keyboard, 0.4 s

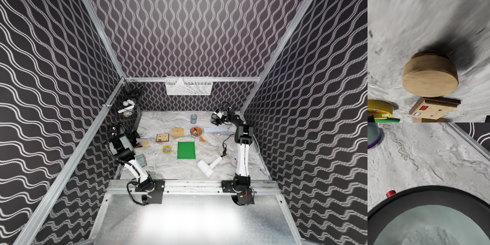R 305 850 722, -68 57 46, 56 0 83, 93. L -373 802 442, 38 91 17, -41 0 91, 92. Camera 887, -1 78 63, 100 1 0

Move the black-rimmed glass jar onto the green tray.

R> a1 w1 x9
